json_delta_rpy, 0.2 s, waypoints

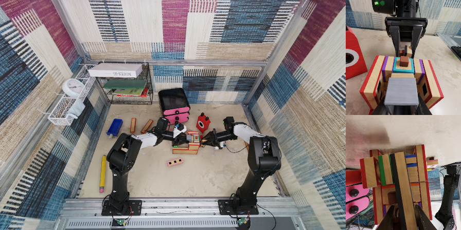R 336 -154 101, 0 87 -49, -99 5 9, 28. L 344 -48 114, -5 -96 -27, -99 2 11, 31. Camera -105 47 911, 63 -1 -78, -1 -100 1

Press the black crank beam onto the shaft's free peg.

{"right": {"position": {"x": 1.2, "y": 0.1, "z": -5.0}, "rotation": {"roll": -1.4, "pitch": 0.6, "yaw": 0.5}, "grip": 0.00}, "left": {"position": {"x": 0.0, "y": -0.1, "z": -0.1}, "rotation": {"roll": -0.1, "pitch": 0.0, "yaw": -0.1}, "grip": 0.00}}
